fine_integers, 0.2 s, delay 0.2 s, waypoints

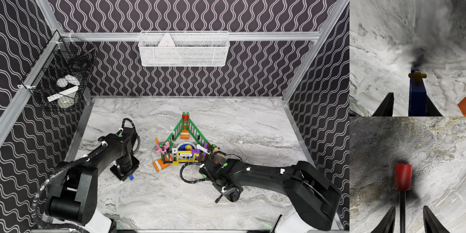R 185 -160 23, 16 -25 -96, -71 -70 6, 39. L 240 263 50, -3 6 -100, 76 -65 -6, 39. Camera -125 56 891, 63 1 -78, 0 -100 -1
18493,-15953,2276,27287,-11209,3689,3873,23962,26315,5050,-27930,-12923,49,3866

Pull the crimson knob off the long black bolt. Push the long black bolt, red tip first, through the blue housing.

22498,-16935,8276,29329,-11782,1084,3956,26971,24328,12050,-29428,-11219,-2276,3984
